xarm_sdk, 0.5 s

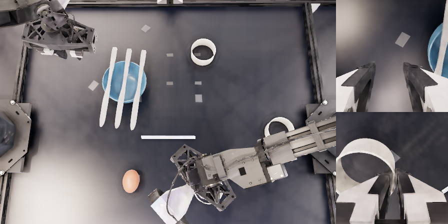R -109 -73 67, 0 -1 -100, 72 69 -1, 3. L 182 235 137, 0 0 -100, -10 -100 0, 30. Camera -156 -9 810, 28 1 -96, 0 -100 -1
right.set_servo_cartesian([-109.0, -72.8, 67.5, -179.5, 0.2, 133.6])
right.set_gripper_position(44)
left.set_servo_cartesian([181.9, 234.6, 137.1, -179.8, 0.1, -5.6])
left.set_gripper_position(424)

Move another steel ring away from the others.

right.set_servo_cartesian([-21.2, 18.8, 56.3, -180.1, 0.2, 132.8])
right.set_gripper_position(0)
left.set_servo_cartesian([182.0, 234.5, 137.2, -179.7, 0.2, -5.7])
left.set_gripper_position(417)
